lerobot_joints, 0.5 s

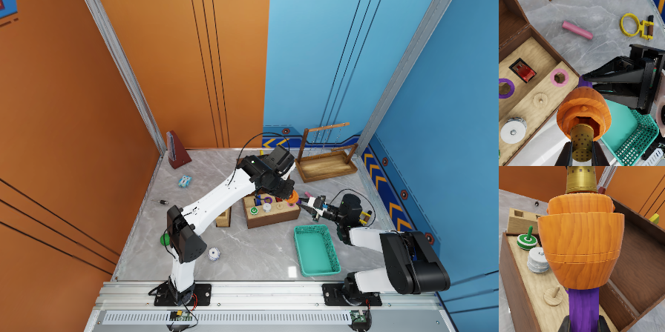R joints 4 81 20 51 -57 -35, 300 -140 154, 46 88 -11, 82 -38 43, 19. L joints -51 109 117 -66 9 -22, 282 -71 248, 21 -50 -84, -54 -78 33, 15. Camera -127 59 879, 65 1 -76, 0 -100 -1
{"right_j1.pos": 4.2, "right_j2.pos": 81.4, "right_j3.pos": 20.3, "right_j4.pos": 50.7, "right_j5.pos": -57.3, "right_j6.pos": -34.9, "right_grip.pos": 21, "left_j1.pos": -50.6, "left_j2.pos": 109.3, "left_j3.pos": 117.2, "left_j4.pos": -65.9, "left_j5.pos": 9.2, "left_j6.pos": -22.1, "left_grip.pos": 17}

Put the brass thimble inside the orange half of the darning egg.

{"right_j1.pos": 4.0, "right_j2.pos": 81.2, "right_j3.pos": 20.8, "right_j4.pos": 50.5, "right_j5.pos": -57.8, "right_j6.pos": -35.0, "right_grip.pos": 0, "left_j1.pos": -50.6, "left_j2.pos": 109.1, "left_j3.pos": 117.2, "left_j4.pos": -65.9, "left_j5.pos": 9.2, "left_j6.pos": -22.1, "left_grip.pos": 0}
